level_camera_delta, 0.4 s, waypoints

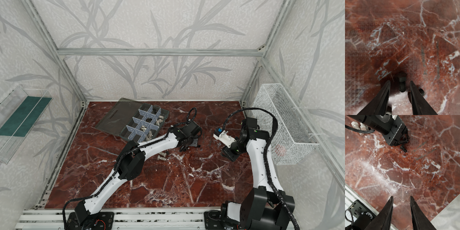R 248 734 377, -27 93 27, 72 1 70, 31. L 114 867 523, 34 82 46, 94 -25 -25, 37. Camera 888, 0 77 64, 100 0 0

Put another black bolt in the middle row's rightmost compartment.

R500500500500500500499 L500505499500500500463
